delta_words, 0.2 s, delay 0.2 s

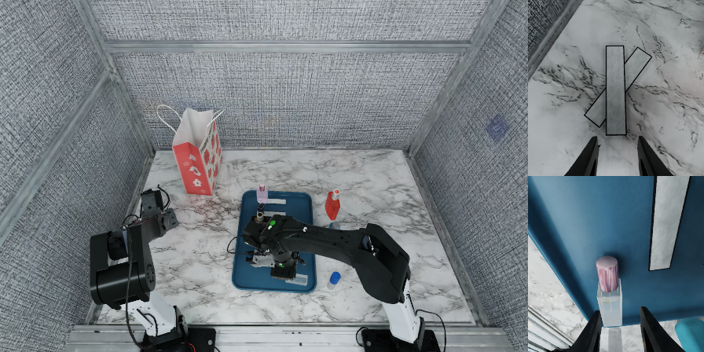R 66 843 308, 19 98 0, 19 -4 98, 36. L -368 859 491, -27 81 52, 88 -1 47, 37. Camera 896, -1 78 63, 100 1 0

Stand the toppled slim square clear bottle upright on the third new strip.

R right 5 down 5 near 9 tipnear 3 ccw 1 tipright 1 close 1 L right 0 tipaway 0 close 1
